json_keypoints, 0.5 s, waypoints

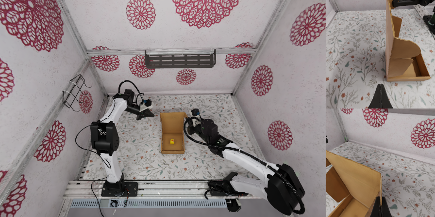R 329 -93 227, 84 46 -29, 48 -88 -2, 2. L 379 122 203, -2 -85 -52, -100 5 -3, 0. Camera -126 41 891, 63 1 -78, -1 -100 -2
{"right": {"points": [228.8, -148.2, 261.6, 323.9, -82.8, 226.9, 334.6, -102.3, 226.5]}, "left": {"points": [381.3, 223.9, 265.6, 368.6, 122.2, 202.4, 388.5, 121.3, 203.0]}}

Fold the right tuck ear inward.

{"right": {"points": [228.2, -146.6, 262.3, 324.6, -83.7, 226.7, 334.0, -101.4, 226.6]}, "left": {"points": [393.7, 222.4, 258.9, 369.9, 121.4, 197.7, 389.7, 118.8, 197.7]}}
